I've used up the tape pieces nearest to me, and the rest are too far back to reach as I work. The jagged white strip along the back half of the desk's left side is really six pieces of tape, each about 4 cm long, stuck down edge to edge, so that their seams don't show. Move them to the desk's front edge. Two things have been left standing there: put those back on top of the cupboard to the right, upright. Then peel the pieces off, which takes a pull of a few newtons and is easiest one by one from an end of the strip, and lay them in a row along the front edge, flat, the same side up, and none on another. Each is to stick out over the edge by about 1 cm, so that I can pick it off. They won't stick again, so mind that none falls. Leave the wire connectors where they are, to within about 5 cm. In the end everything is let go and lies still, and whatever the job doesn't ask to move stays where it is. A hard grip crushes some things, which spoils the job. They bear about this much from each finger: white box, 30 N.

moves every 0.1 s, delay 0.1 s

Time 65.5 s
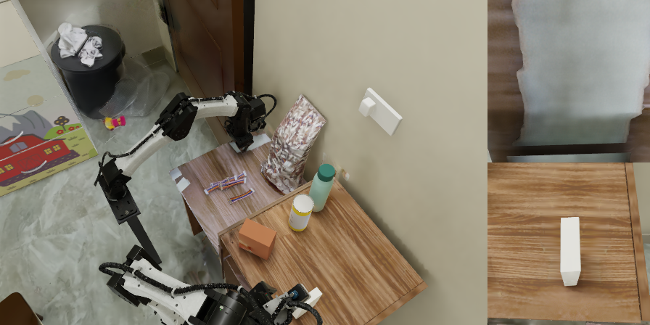C557 R520720298560569540556500417093 L491813478501600500552500415061

L496473499
L492483496499500503500
L494484498
L496484499
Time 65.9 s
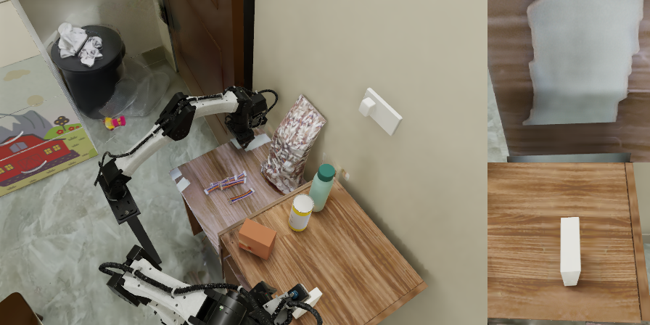C557 R520720298560569540556500417094 L491811477500600500552500415061

L497484499
L498484500
L501485501
L503486502
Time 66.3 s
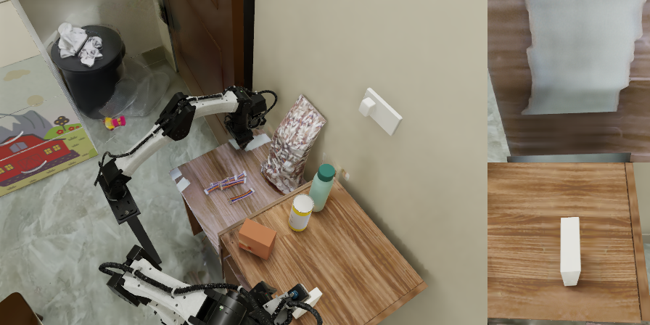C557 R520720298560569540556500417094 L489810476497600498552500415061

L504487503
L504489503
L504490502
L503492502
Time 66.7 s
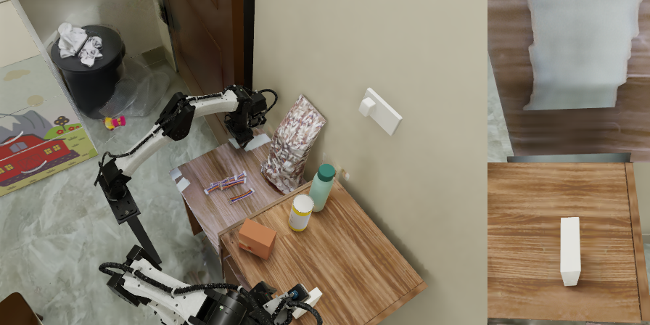C557 R520720298560569540556500417094 L489809477498600498552500415061

L502494501
L501497501
hold
L500503500
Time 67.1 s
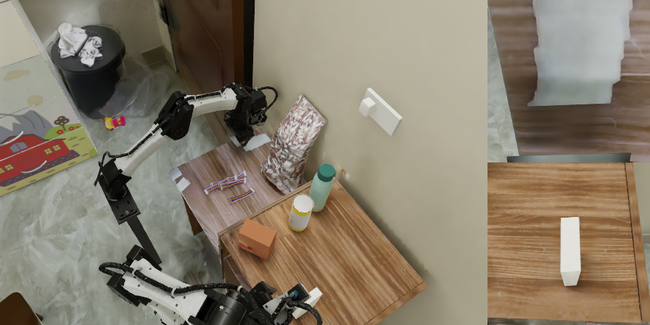C557 R520720298560569540556500417094 L490806477500600499552500415061

L499504500
L499503500
L499503500
L500503500
L499503500
L499503500
L499503500
L499503500
L494503493500504501500
L489502486500509501500
L483498477501516500500
L486491474502522496500
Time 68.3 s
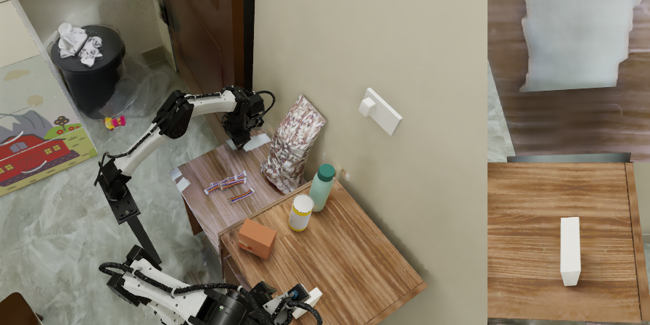C557 R520720298560569540556500417094 L483809472494600496548499412061

L488487472503526493500
L492489470504528492500
L491494468503529493500
L490498468503530494500
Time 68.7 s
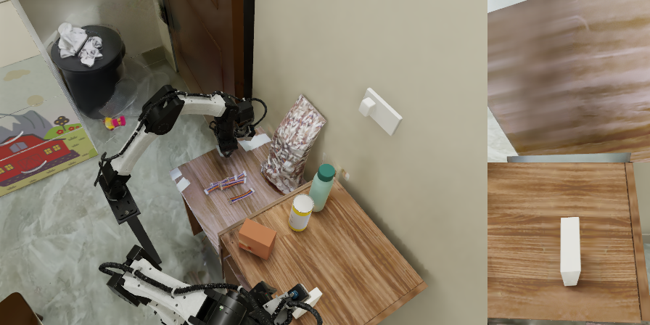C557 R520720298560569540556500417094 L474806462495600497525498403061

L488500468502530495500
L487500468502530495500
L496499479502522495500
L495499479502522495500
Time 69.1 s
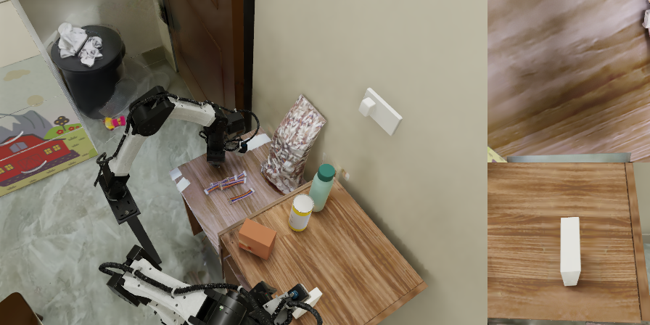C557 R520720298560569540556500417094 L466806450496600497496497400061

L493500476502523495500
L492501479502518497500
L491500476501520497500
L491500474502522496500
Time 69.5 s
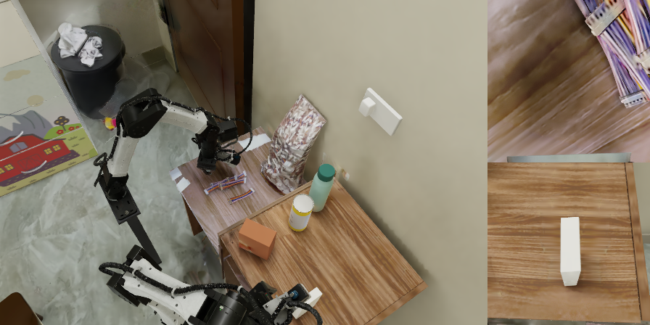C557 R520720298560569540556500417094 L462806444497600498480498402061

L491501479501518497500
L489500475501520498500
L489501474501522497500
L480503466501526498500
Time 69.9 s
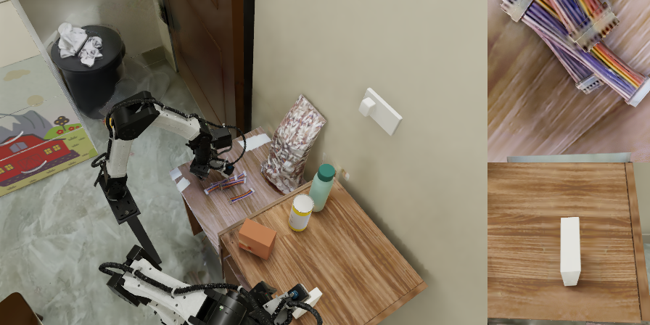C557 R520720298560569540556500417094 L456807437497600499462498408061

L478502463500528498500
L482504467500528497500
L486506472500526497500
L493506479500520497500
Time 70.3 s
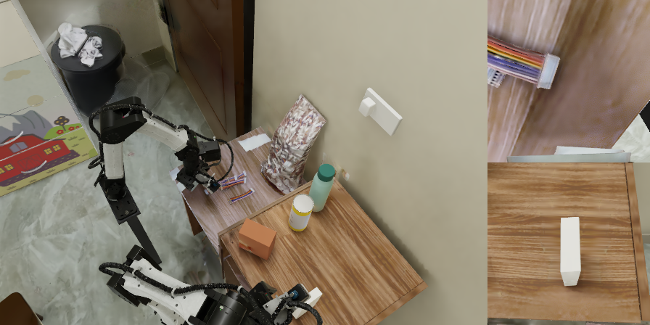C557 R520720298560569540556500417094 L447808424497600500436498423061

L498512486500514498500
L502515491500508498500
L502517493500506498500
L500518493500504499500
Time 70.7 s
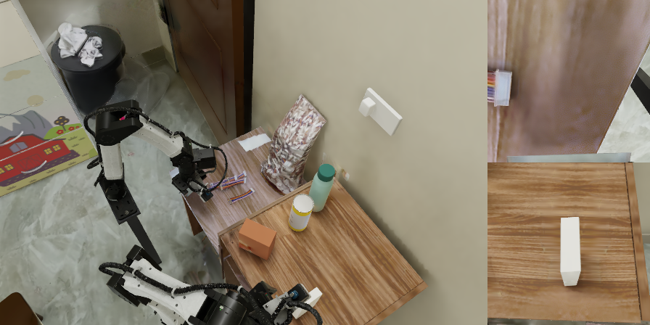C557 R520720298560569540556500417094 L446810422500600500431500428061

L499519493500504500500
L499519493500503501500
L498519494500503502500
L497519494500503503500
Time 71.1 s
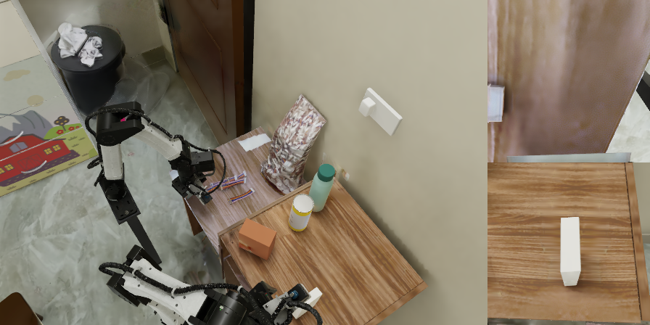C557 R520720298560569540556500417094 L447813421502600501429502430061

L496519494500503503500
L496516495499502503500
L495513495499502503500
L496511496499502503500
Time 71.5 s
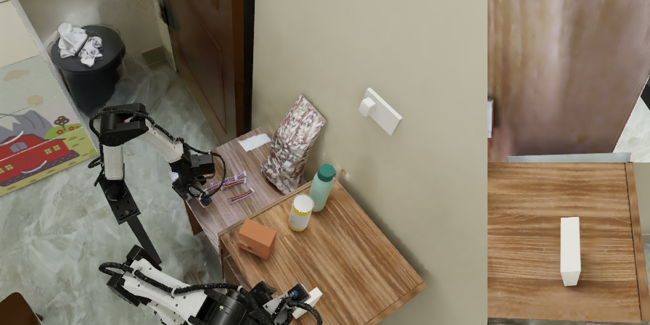C557 R520720298560569540556500417094 L447815421502600501428502430061

L496511496499501503500
L495511496499501503500
L495510496499501503500
L495509496499501503500
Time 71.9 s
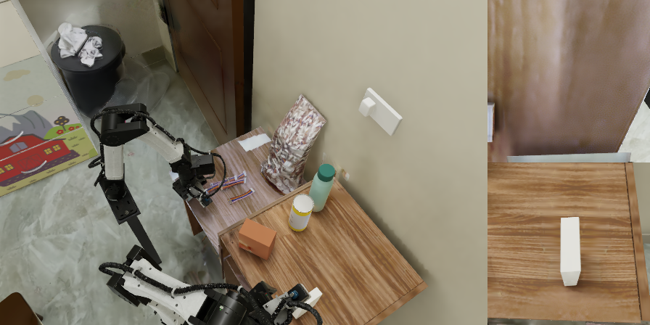C557 R520720298560569540556500417094 L446816421501600501428501431061

L498504497
L500502498
hold
hold
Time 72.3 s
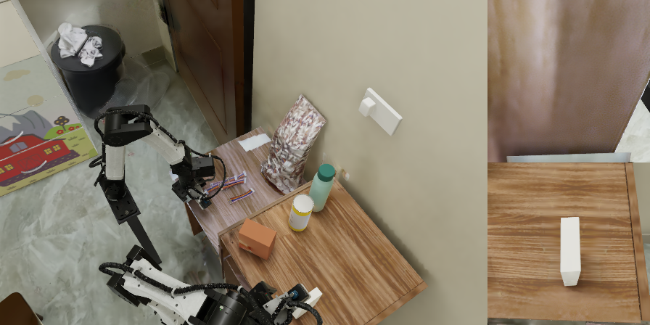C557 R520720298560569540556500417094 L446817420500600501428500431061

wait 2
L500500499500500500518
L500500499500500500518
L500500499500500500512
hold
